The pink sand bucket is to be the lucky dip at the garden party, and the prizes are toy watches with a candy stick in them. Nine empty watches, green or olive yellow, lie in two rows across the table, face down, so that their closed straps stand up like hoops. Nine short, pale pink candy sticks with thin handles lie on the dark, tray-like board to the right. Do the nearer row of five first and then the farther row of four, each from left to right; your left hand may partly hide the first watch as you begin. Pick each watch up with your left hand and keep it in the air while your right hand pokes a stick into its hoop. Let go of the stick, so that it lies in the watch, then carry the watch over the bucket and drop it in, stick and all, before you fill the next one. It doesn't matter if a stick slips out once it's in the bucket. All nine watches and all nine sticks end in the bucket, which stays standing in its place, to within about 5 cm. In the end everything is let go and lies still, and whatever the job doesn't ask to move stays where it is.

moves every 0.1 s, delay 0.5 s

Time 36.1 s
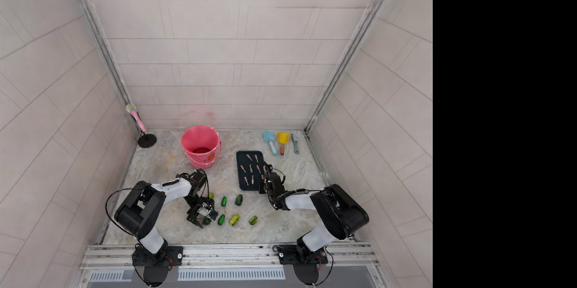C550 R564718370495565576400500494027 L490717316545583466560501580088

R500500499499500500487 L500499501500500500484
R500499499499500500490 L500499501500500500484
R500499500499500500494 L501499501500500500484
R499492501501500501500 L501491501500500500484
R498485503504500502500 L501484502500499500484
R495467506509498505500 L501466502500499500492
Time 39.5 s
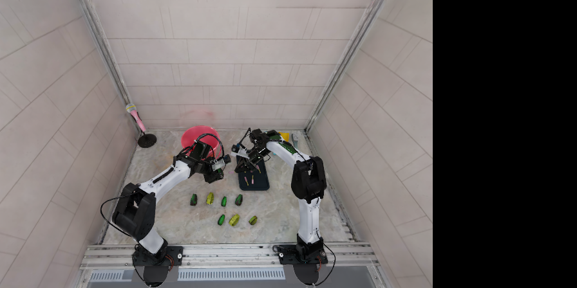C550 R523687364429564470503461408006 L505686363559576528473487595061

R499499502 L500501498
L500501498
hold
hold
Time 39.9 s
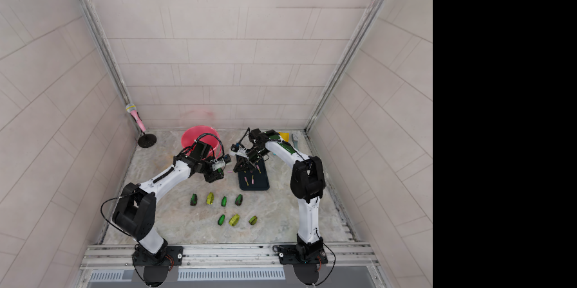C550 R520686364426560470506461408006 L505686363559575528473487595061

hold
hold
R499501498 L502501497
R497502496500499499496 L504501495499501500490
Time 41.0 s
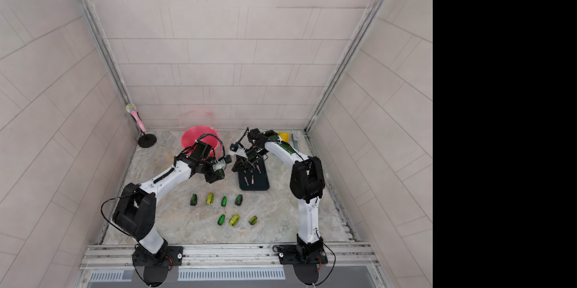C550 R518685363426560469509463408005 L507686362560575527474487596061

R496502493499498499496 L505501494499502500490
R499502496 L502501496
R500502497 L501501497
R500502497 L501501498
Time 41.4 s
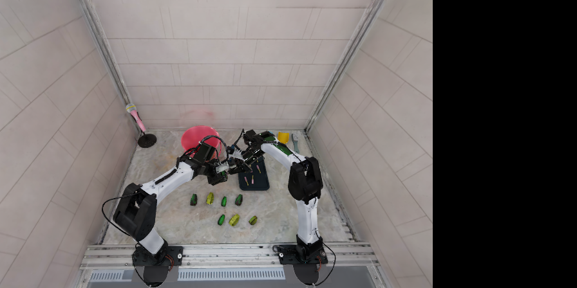C550 R514685360428560465514463408005 L511686359561575524479487597061

R501502497 L500501498
R501502497 L501501498
R501502497 L501501498
R501502497 L500501498
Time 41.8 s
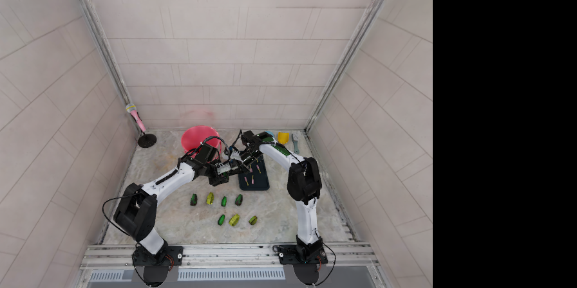C550 R513686359428560465515463408005 L512686358562575523480487597061

R501501498
R501502498
R501501499
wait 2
R500501500500500500518
R500500500500500500518
R500500499500500500514
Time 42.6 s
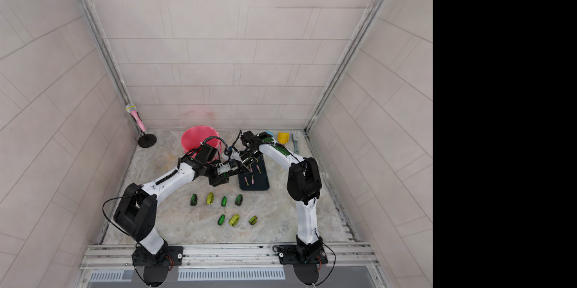C550 R513686358428560464515462409005 L512686357562576522480487597061

R501501499 L501498500
R508501500501499499500 L501499499
R515500500501498500500 L500499498500501500490
R527502513503503500500 L493499494498501501490
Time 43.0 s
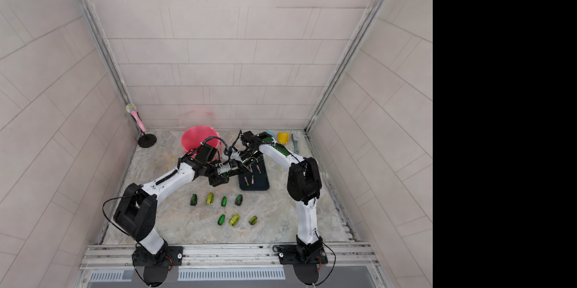C550 R513685358428559463515461409021 L511687357561576522480488597061

R536504525505508500500 L485499491497502502490
R536507533509522501500 L474489492495502504490
R530506535514533502500 L465478496495501504490
R524500526517539502500 L464455508498499502490
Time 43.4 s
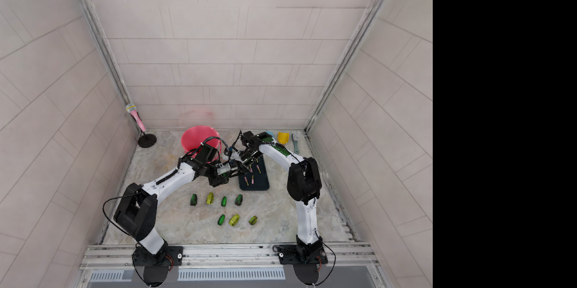C550 R513686357429559462516462409022 L511687357561576522480488597061

R517487528521542502500 L468440516501499501490
R519487530521543501500 L469437527504500500490
R522492531519545500500 L467446534504500500490
R526497530518546499500 L461472543502498502490
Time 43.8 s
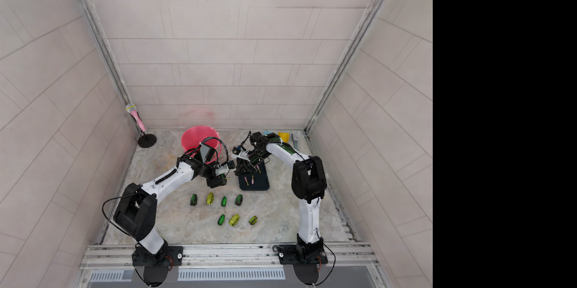C550 R527694361424561478495461408022 L505685357558579517481493598061

R527498528517547498500 L458491548501498503490
R527495527518547497500 L456502550501497503490
R529493526518547497500 L456503552502497502490
R530493525518546496500 L460503548503497502490
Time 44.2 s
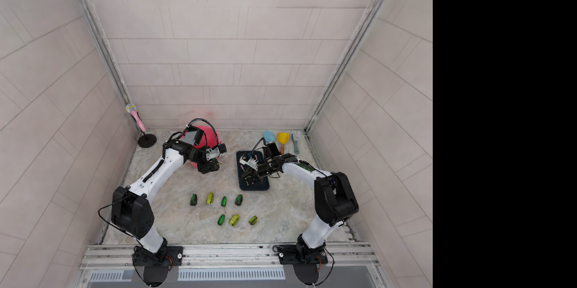C550 R533697360424565509465472411022 L497664368561575526478485596061

R531493522517546496500 L464503546504497501490
R528492519516541496500 L472508536503498501490
R526491517515537497500 L478513529502498501490
R521489516514531499500 L485514517
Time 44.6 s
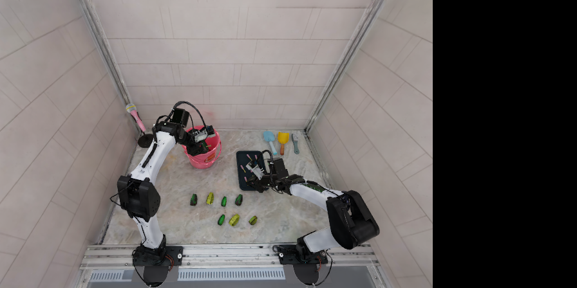C550 R541705359441570541431483430022 L483661388557576532472481594061

R516488514512526500500 L489512511500499500490
R509487513511518501500 L493505507
R505488511509513502500 L495502505
R504488511508509503500 L497502504
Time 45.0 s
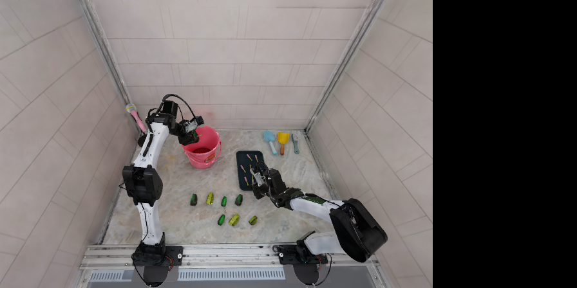C550 R548711358468572562410497457022 L472664403554575538468477592061

R503488511507507503500 L497503503
R502487511507506503500 L497503503
R502487511507506503500 L497503503
R502486511508505504500 L497504502
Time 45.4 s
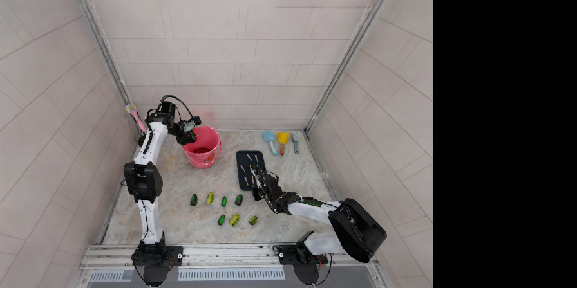C550 R549712358479571567405501469022 L470666404554575538467477592061

R501486511508505504500 L498504501
R501487510507504503500 L500503500
R501489507505503503500 L500503500
R500492505503502502500 L501503499
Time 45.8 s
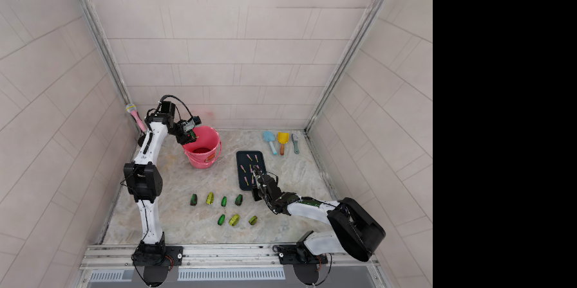C550 R550712358480571568405502470022 L470666405554575539467477591061

R500494503 L500502499
R500496501
R500497501
hold
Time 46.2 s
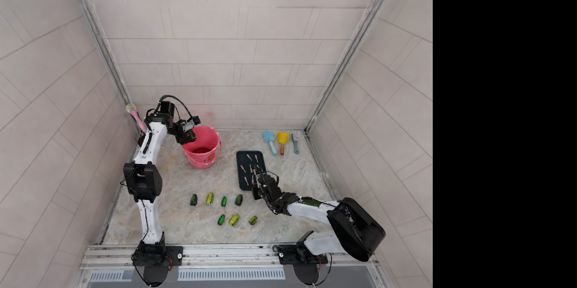C550 R550710360481567571404501473022 L470666405554574539467476591061

hold
hold
hold
R493500505501501500500 L500500499499500500518
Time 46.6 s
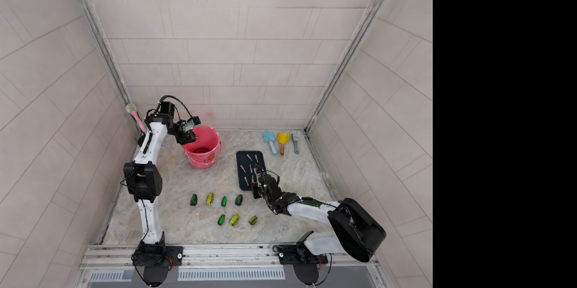C550 R550709361481566573403500474022 L470667405554575539467477591061

R487499510502501501500 L500500499499500500518
R476503518503501502500 L500500498498500500513
R466507523503500502500 L501499496
R471514518502500502500 L504494489497503500500
R481517511 L507489481496505500500
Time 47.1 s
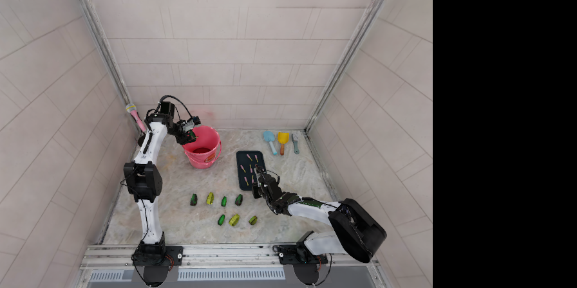C550 R550709361481566573403500474022 L470667405554575539467477591065

R493518504501500501500 L514482467496511499500
R498518500499500499500 L520480454497515499500
R500514498 L525482438497520498500
R501512496 L529480424499523498500
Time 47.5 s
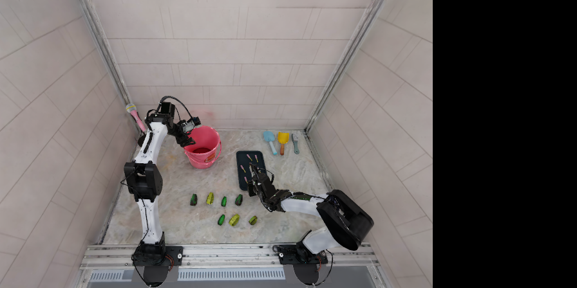C550 R542713366480565573403500474022 L470667403554576536468480592077

R501510496 L530484418500524497500
R501510496 L529490419501524497500
R501511496 L527506426501523498500
R502511496 L525519432501522499500
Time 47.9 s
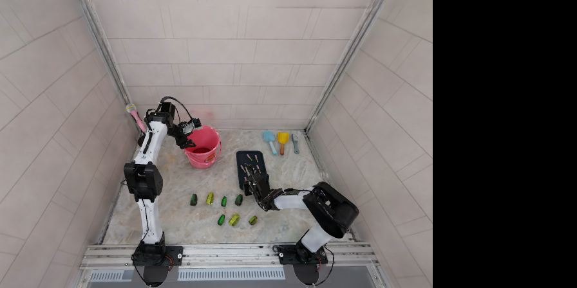C550 R541715367480565574403500474022 L473666395558577526477485596077

R502510496 L523531436500520499500
R501505497 L521536440501518499500
L520537442502517498500
L521537443502517498500
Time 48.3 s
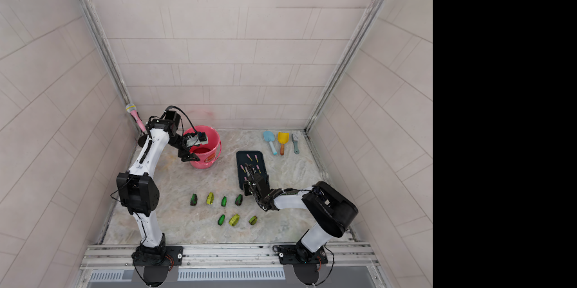C550 R541716367480565574403500474022 L483667367564577506503489599077

L522536445503517497500
L523537447502516497500
L524538452502514497500
L525538457502511497500
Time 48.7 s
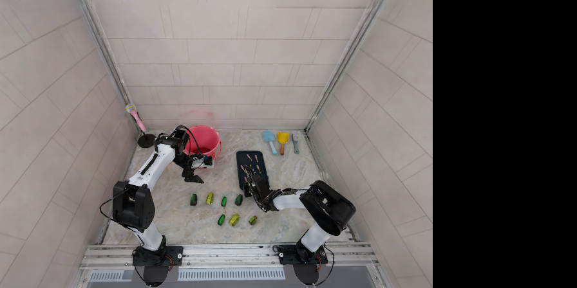C550 R541718366481566573403500474022 L488680347563577490520496598077

L525535469503507497500
L525532480503502497500
L523527491503499497500
L520526494502498498500
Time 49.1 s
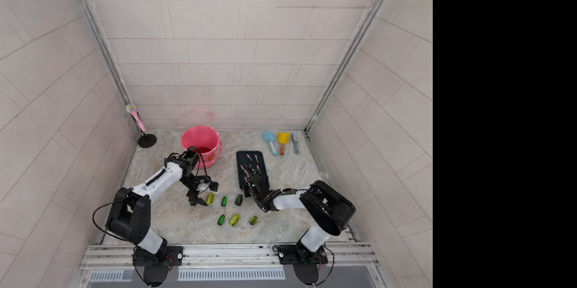C550 R541718366481566573403500474022 L494695328559577476539499592077

L518526497500497500500
L517524498499498500500
L514520498499498501500
L509516498499499502500
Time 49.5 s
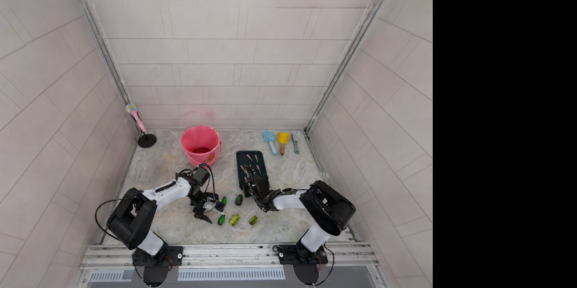C550 R541718366481566573403500474022 L501707316558576471547498588077

L504509497
L501505498
L500502499
L499502499
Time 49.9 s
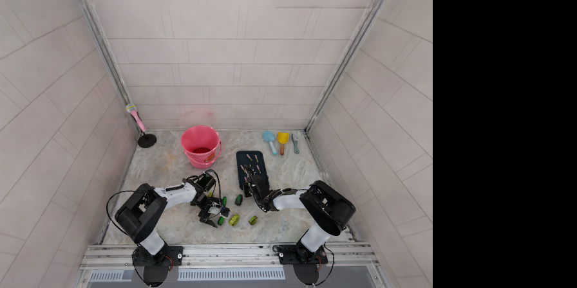C550 R541718366481566573403500474022 L506715315558576469547500588077

L498502498
L498502498
L498502498
L498501499
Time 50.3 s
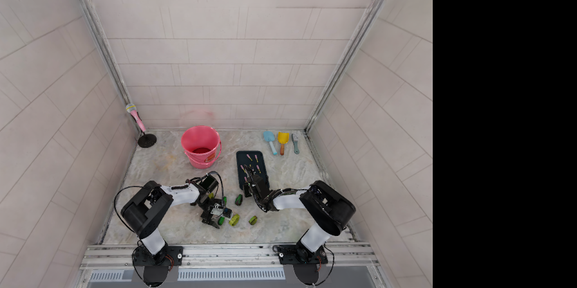C550 R541718366481566573403500474022 L507717315558575469547500588077

hold
hold
hold
R500500500500500500492 L500499500500500500492
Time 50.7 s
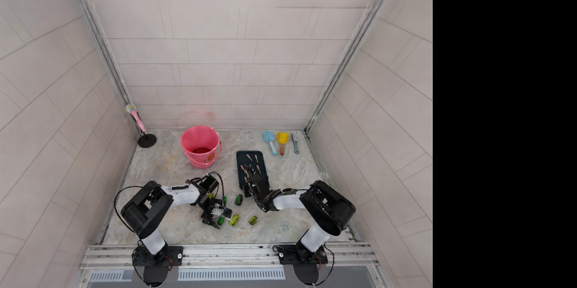C550 R541718366481566573403500474022 L507717315557576469547501588077

R500500500500500500492 L500498500500500500492
R500500500500500500488 L500498500500500500484
R500500500500500500490 L500498500500500500484
R500500500500500500492 L500498500500500500484
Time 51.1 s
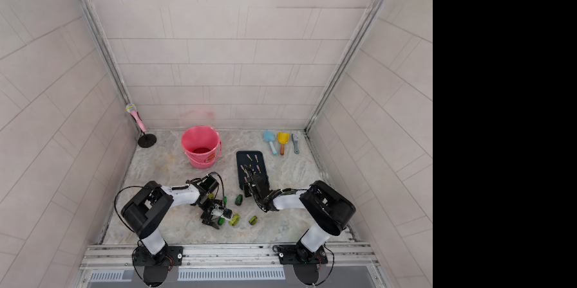C550 R541718366481566573403500474021 L507718314556577469546501589076

R500500500500500500495 L500498500500500500484
R499492501502500501500 L500492500500500500484
R498484502503500503500 L500485500500500500484
R495466505506498506496 L501469501499500500492
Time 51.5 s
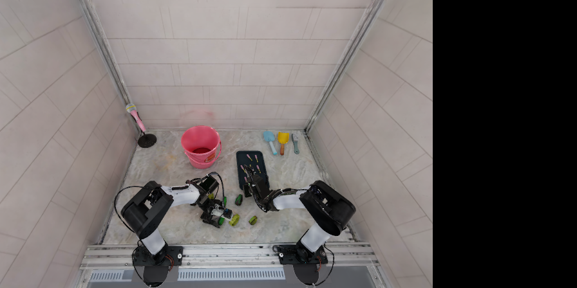C550 R541718366481566573403501474006 L507717315556577469546501589055

R492449507509496509496 L502456502499500500492
R477450497503476512496 L501446513499492501492
R464462484496456513496 L498444520497485503490
R465475480491448510496 L497456546499474501490
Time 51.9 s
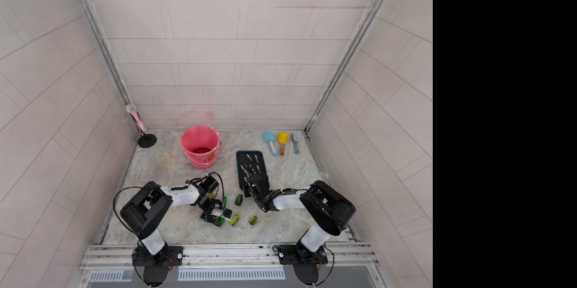C550 R541717366481565573403500474006 L507715314556577469546501589051

R466478477489447509496 L498469570502465498490
R470476476489448509496 L496481580504461497490
R473475475489450509496 L497482584507461497490
R478479472487451507496 L500481580508465497490
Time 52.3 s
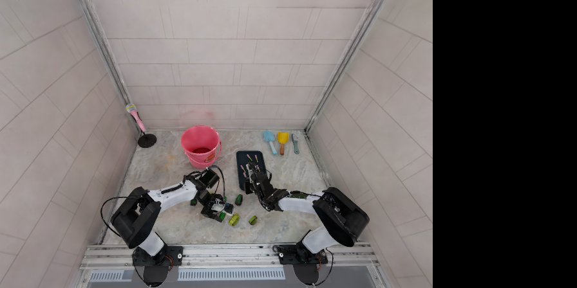C550 R537705366461561569410490457006 L508698319560576476539498592051

R482483469485451506496 L501482577509468497490
R485480469485452506496 L501487564507474498490
R487477469484454506496 L500490555506479498490
R489475472485458505496 L501491541505486498490
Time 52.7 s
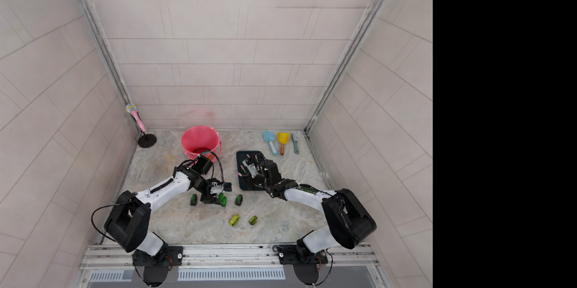C550 R531699365435562544433480428006 L506692337565576498508496600051

R490474474486462505496 L502492532505490498490
R492477479488469504496 L503494523505494499490
R493479483489475504496 L503495519504496499490
R495482489492483504496 L503496516504498499490
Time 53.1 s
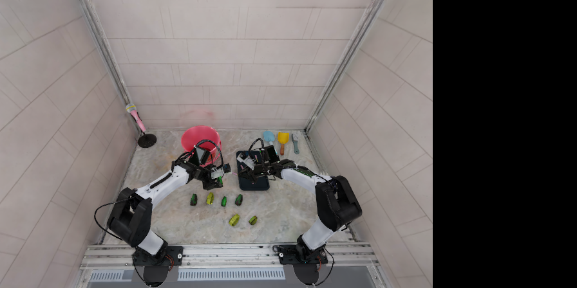C550 R525693365423564502472470409006 L506688356562576520479491597051

R493484494494489505496 L504496515504499498490
R495487491494493505496 L504496514504499498490
R495488490494496505496 L504497514504499498490
R496489489494497505496 L503497512503499499490
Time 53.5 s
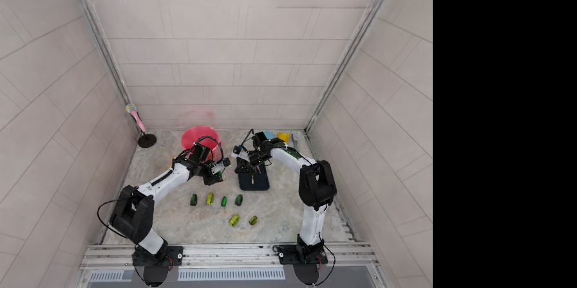C550 R522690366426565480497467406006 L505688359561575524474490596051

R496489490494498505496 L502497509
R496489491495498505496 L501497505
R496489492495498506496 L500499502
R496491493496499505496
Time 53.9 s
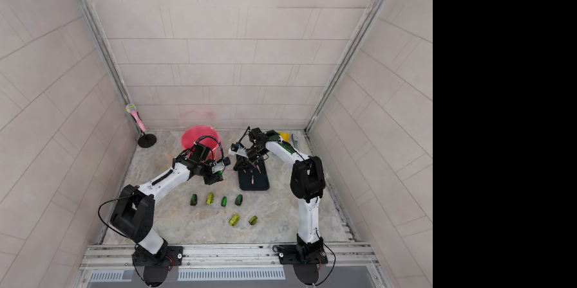C550 R521688367429565474504466406006 L506687361561575526474489596051

R497494494496499504496
R498497496498500502496
R499499498
hold
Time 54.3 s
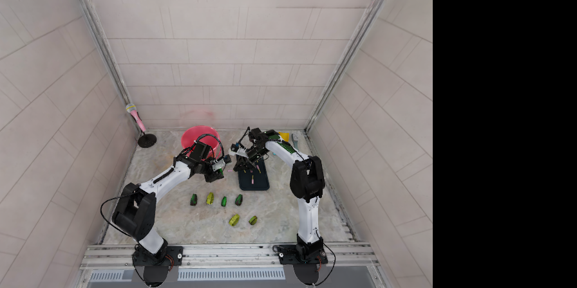C550 R521687366428563472505465407006 L506686363562574527473487595051

hold
hold
hold
R498501498500499500496 L503500496500501500490
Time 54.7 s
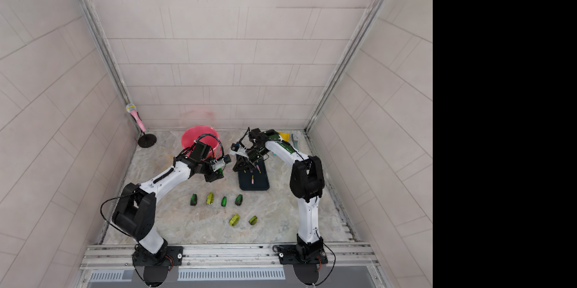C550 R520686365426560469507462408006 L506687363562574528473487595051

R495501496500498500496 L506500494500502500490
R491501492500497500496 L511500490500504500490
R488501489500496499496 L513500487500505500490
R487501488500495499496 L516500485500506500490
R487501488500495500496 L515500486500505500490
R491501491500497500496 L511500488500504500490
R494501494500498499496 L509500491500503500490
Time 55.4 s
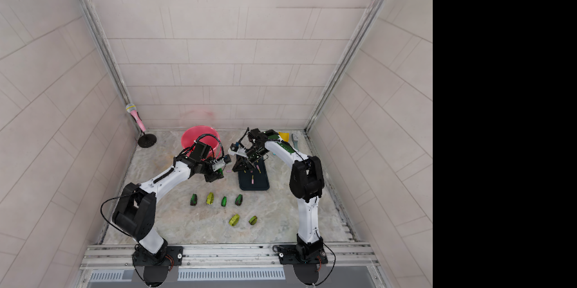C550 R519686364426560468509462408005 L507687363562574527473487596051

R497501497 L505500494
L504500495
L503500496
R501501501 L503500496
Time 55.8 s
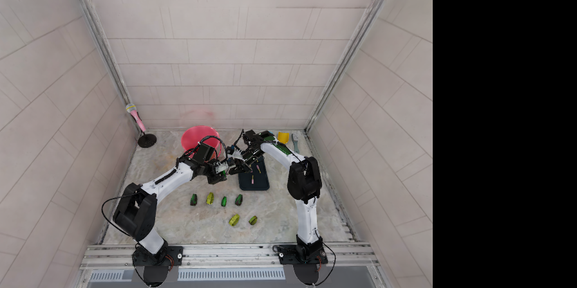C550 R514686359428560464515462409005 L511687359563574524479487597051

R501501501 L503500496
R501501501 L503500496
R501501501 L502500497
R501501501 L501500498
